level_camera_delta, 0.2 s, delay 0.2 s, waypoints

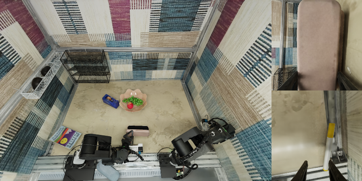R 446 819 244, 11 97 23, 99 -8 -14, 37. L -40 841 280, 41 17 90, 1 98 -19, 68. Camera 895, -1 77 64, 100 1 0

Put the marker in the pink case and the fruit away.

R522498484497508488499 L498500501500499500494
